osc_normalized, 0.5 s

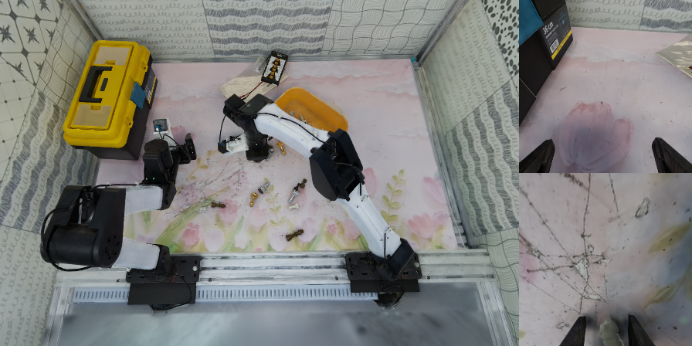R 348 40 13, -1 -1 -100, 100 8 -1, 35. L 378 293 76, 89 7 -44, 8 -100 0, 84. Camera -36 24 838, 36 1 -93, -1 -100 -2

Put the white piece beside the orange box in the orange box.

[-0.004, 0.007, 0.000, 0.010, -0.008, 0.009, 1.00, 0.000, 0.000, 0.000, 0.000, 0.000, 0.000, -1.00]
